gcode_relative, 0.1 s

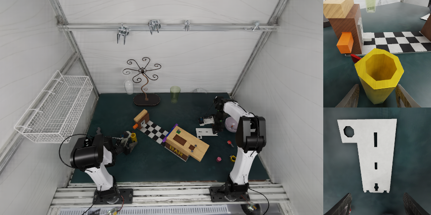R 383 -304 57, -1 1 -100, 100 -2 -1, 78. L 308 234 31, 67 -65 -36, -69 -72 3, 53. Camera -135 66 887, 64 -2 -76, -2 -100 1

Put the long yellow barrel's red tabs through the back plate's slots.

T1 G91 G1 X0.0 Y0.0 Z0.0 A0.0 B0.0 C0.0 S78.1
T2 G91 G1 X-5.1 Y5.3 Z7.5 A0.3 B0.5 C0.5 S53.7
